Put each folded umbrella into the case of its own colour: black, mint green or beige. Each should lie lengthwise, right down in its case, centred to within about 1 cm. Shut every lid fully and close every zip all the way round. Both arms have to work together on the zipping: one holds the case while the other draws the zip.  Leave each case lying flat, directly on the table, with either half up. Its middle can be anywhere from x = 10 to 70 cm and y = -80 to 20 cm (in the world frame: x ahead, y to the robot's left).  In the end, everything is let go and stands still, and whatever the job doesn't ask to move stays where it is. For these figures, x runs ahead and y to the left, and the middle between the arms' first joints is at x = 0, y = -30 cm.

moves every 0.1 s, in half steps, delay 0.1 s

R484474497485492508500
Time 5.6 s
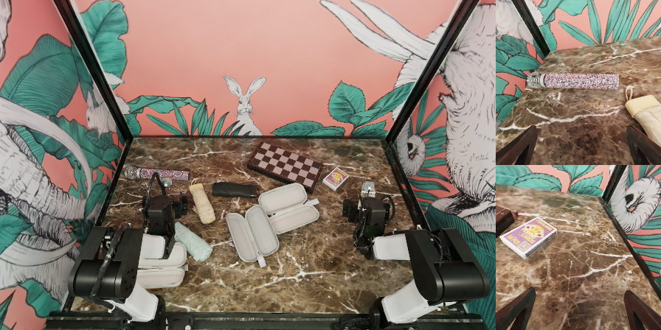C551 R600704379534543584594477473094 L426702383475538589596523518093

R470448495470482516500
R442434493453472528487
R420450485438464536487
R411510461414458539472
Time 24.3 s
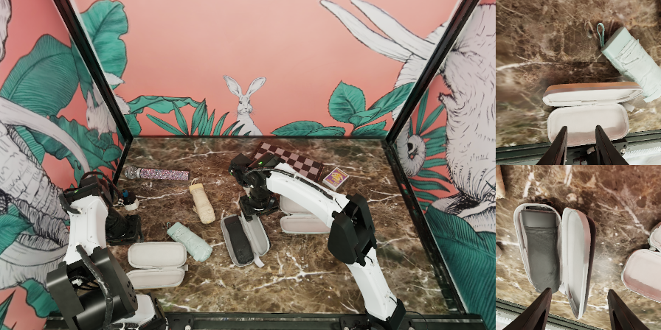C551 R505698362498600503592501538059 L416697337516599504598484507029

R507498493 L426530477493542483500
R507498493 L450544484500530492500
R505498494 L478530491504522498500
R503498497 L489514501507514501500
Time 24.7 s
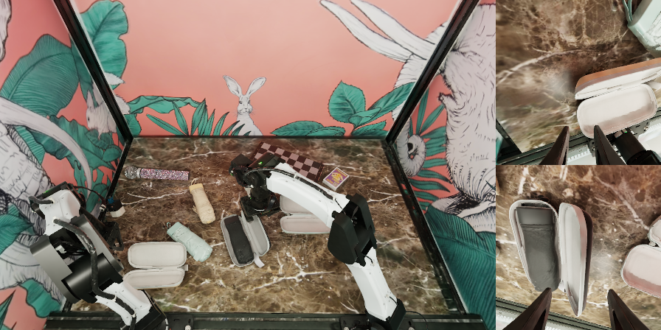C551 R506698361500600501593500536059 L401702333527596492596473492026

L493504505506508502500
L496502504504504501500
L497502503
hold
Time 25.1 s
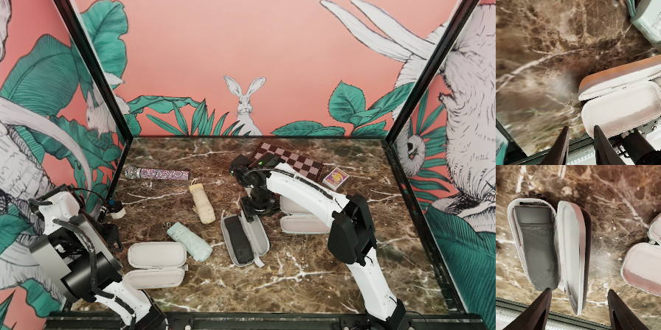C551 R507698360500600501593500536059 L400704333526596492595473486026

hold
hold
hold
hold
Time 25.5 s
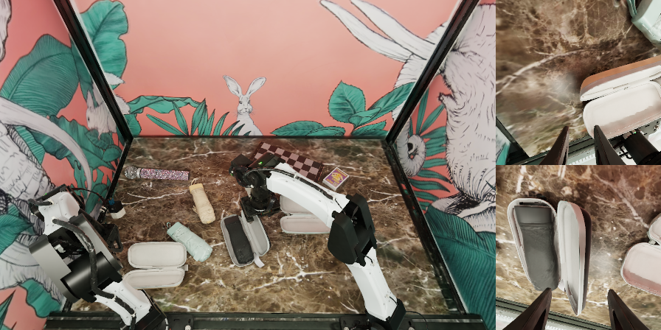C551 R507698360500600501593500536059 L400704333526596493595473486026

hold
R496522499
R490544496
R487568496
R480576501
R457542497506498505500
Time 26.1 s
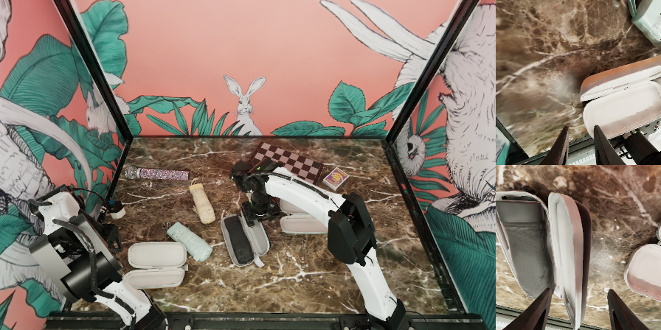C551 R508705359503600499594498535059 L400704333526596493595473486026

R439508494506498505500
R423480485506498505500
R421472478
R426486469
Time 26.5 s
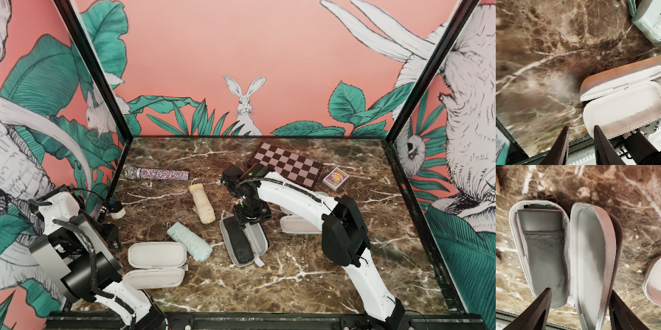C551 R501706359499600502593500536059 L400704333526596493595473486026

R428502463494502495500
R434530460494502492500
R440546460492502491500
R457558464492502491500
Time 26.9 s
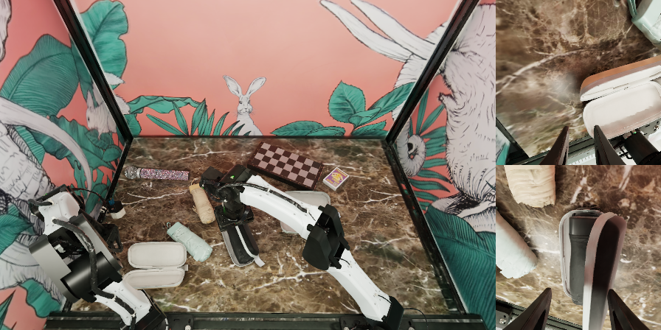C551 R487701355496600504593502537059 L400704333526596493595473486026

R469562472494502492500
R488562481494502492500
R490560491497502495500
R493554493
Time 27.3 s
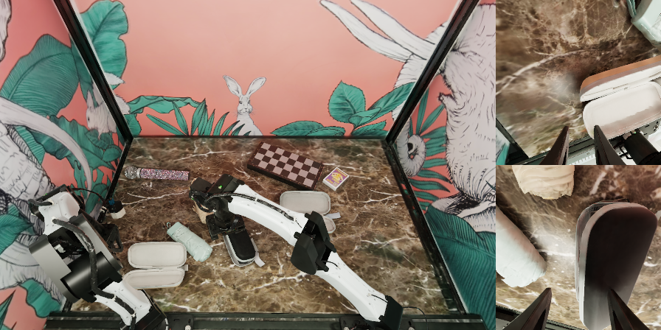C551 R481708351498600502593501537059 L400704333526596493595473486026

R491540495
R489526498
R489518498
R493500496
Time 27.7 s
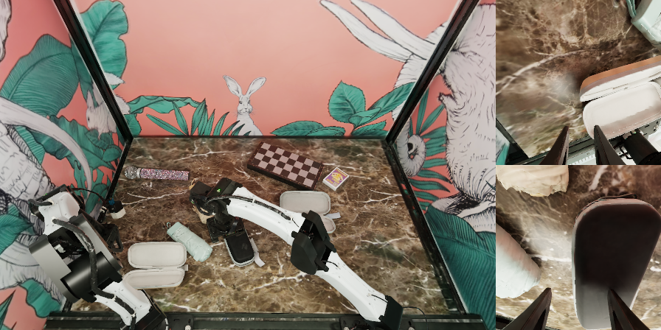C551 R481712351500600501593500536059 L400704333526596493595473486026

R496480496
R507476501520500507511
R523484504538500512511
R537486509556500518519
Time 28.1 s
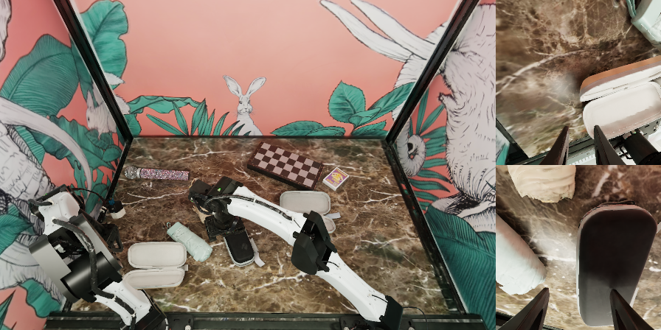C551 R483712349501600503593498536067 L400704333526596493595473486026

R505460539577500539514
R486458555580500545517
R481458561579502544510
R468460557560502535505
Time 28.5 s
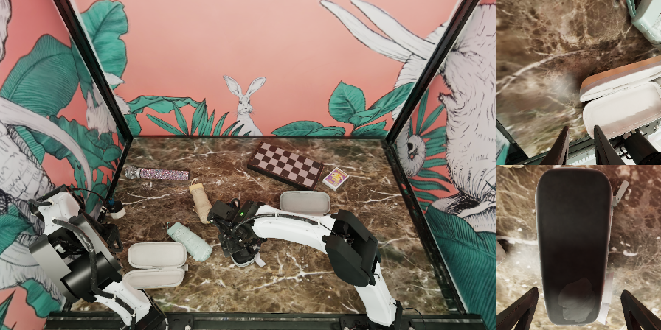C551 R493712346497597523592494538087 L400704333526596493595473486026

R466462547541502526500
R464460540528502520500
R477468525518500513500
R487472518515500508500
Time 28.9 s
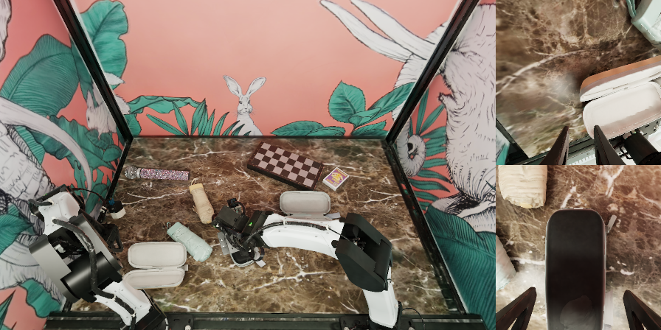C551 R491710351486590542593498536092 L400704333526596493595473486026

R491476513512498505500
R495478509510498504500
R496484504506498502500
R499492501
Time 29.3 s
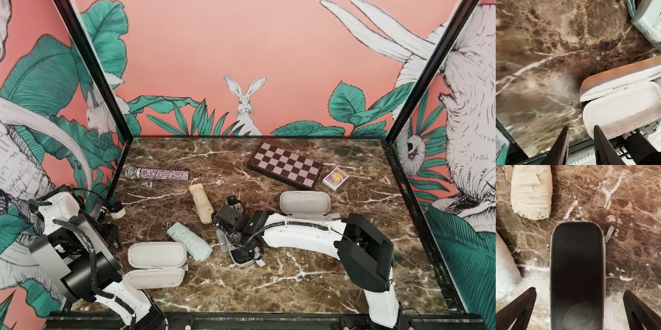C551 R490707353483587547593499536092 L400704333526596493595473486026

hold
hold
hold
hold
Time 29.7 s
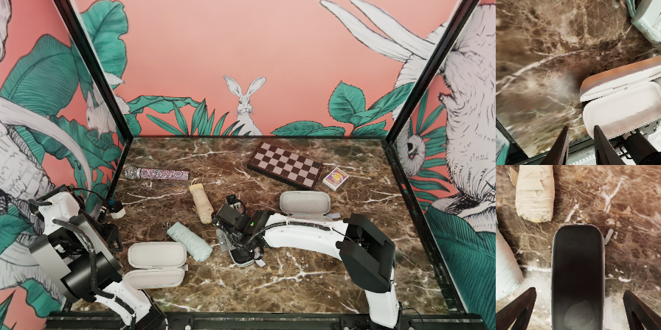C551 R490706353482586548593499536092 L400704333526596493595473486026

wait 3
R497520497512496505500
R494536498525492509500
R493546499522492509500
R481534510518496510500
R473522521514500515500
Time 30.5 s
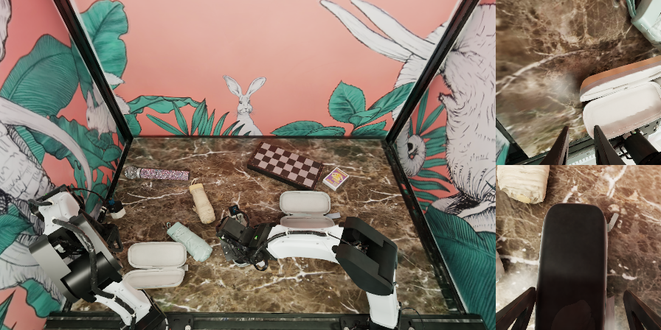C551 R492714350482584551592496539092 L400704333526596493595473486026

R478534518510502509500
R491538510
R496536507
R496526504
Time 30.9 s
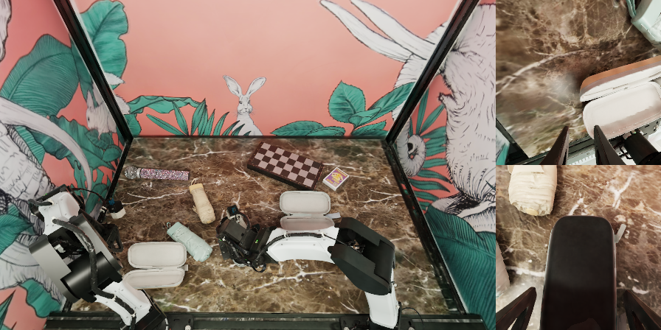C551 R489715352477580556592500539092 L400704333526596493595473486026

R499522504
R500524503
R501524501
R503522500
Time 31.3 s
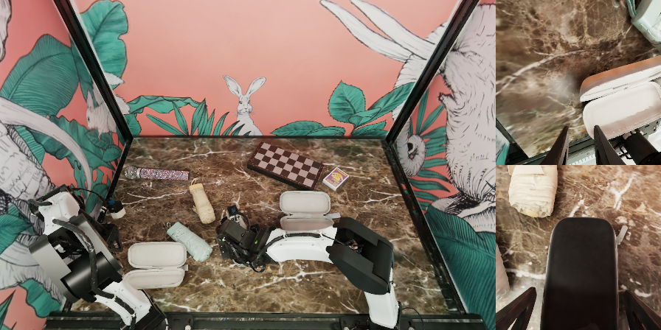C551 R489716352476579556592500539092 L400704333526596493595473486026

R501512501
R500504500
hold
hold
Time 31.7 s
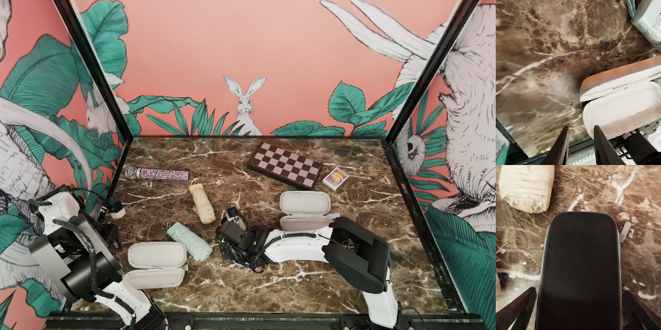C551 R489718352477580556592499539092 L400704333526596493595473486026

R500502500500500500470
R500502500500500500470
R500502500500500500484
R500502500499498501486
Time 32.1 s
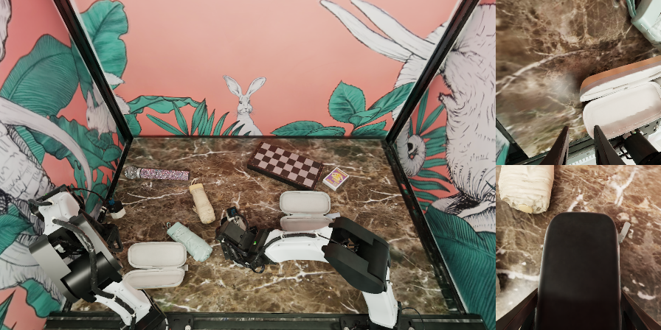C551 R489718353478579556592498539078 L400704333526596493595473486026

R501502499499498501486
R501502499499500501486
R506486502
R510472506
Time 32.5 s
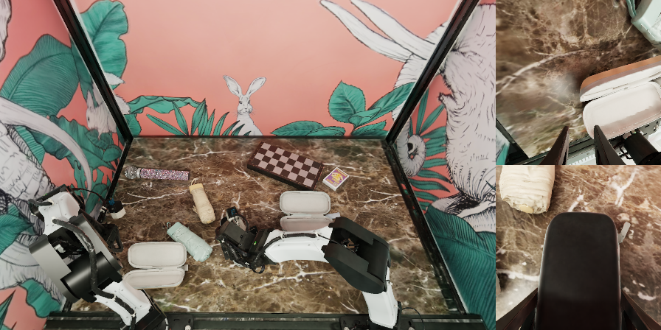C551 R489718353477579557592498539078 L400704333526596493595473486026

R522468533497484500490
R533466556499470499490
R537466584499454501490
R531468597500444503490
R510466592503428505490
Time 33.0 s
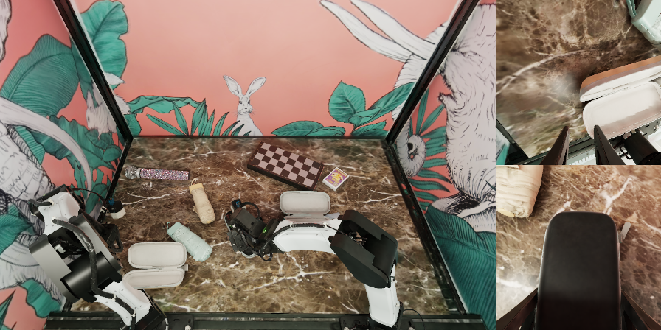C551 R493718359474581552588497548078 L400704333526596493595473486026

R490466580503416505490
R472466577503408508490
R463468577505404510490
R463470566505402510490
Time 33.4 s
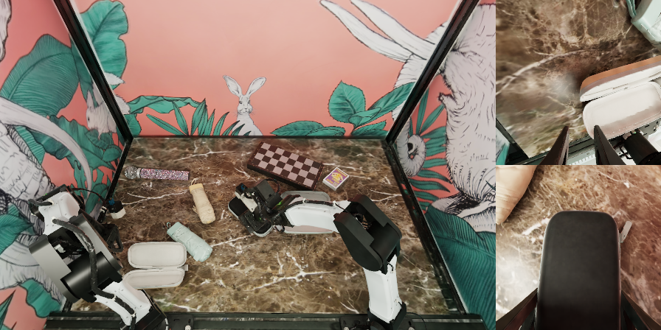C551 R498718375461583541570497572078 L400704333526596493595473486026

R468472551503402508490
R470474540500402508490
R472478534498402509490
R480482520496416507490
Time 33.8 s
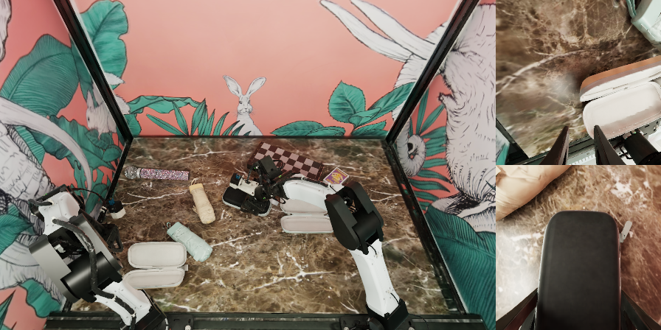C551 R493718389448582522534497594078 L400704333526596493595473486026

R489488503493428507490
R497498479490450505490
R500508473490468505490
R503506470490482505490
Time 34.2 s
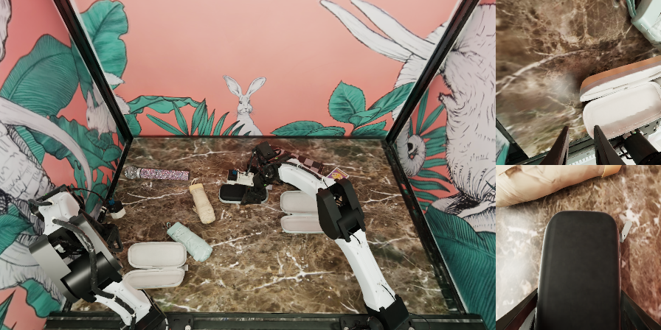C551 R489718396442582504499494600078 L400704333526596493595473486026

R504506474488490505490
R503508476486494504490
R503506476486496504490
R503508476486496504516
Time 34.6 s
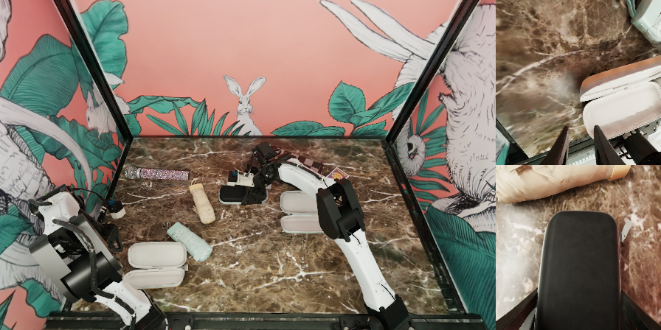C551 R489718395442581502495493600078 L400704333526596493595473486026

R504508477486496504516
R503506479487496502513
R502498489493498502500
R501498493494498500500
